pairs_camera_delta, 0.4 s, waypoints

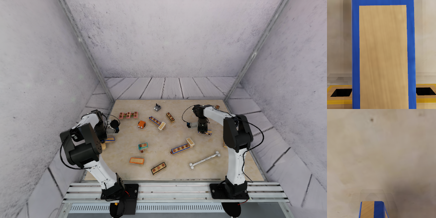R 307 176 840, 25 69 68, 24 -73 64, 21. L -433 222 761, -21 74 64, 47 65 -60, 31. Camera 784, 0 -65 -76

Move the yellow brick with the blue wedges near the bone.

R: position x=-47 y=-24 z=-53 rotation rx=-6.9 ry=-1.1 rz=+13.5 grip=-21 | L: position x=+74 y=-31 z=-48 rotation rx=+4.1 ry=-3.7 rz=-11.0 grip=-31
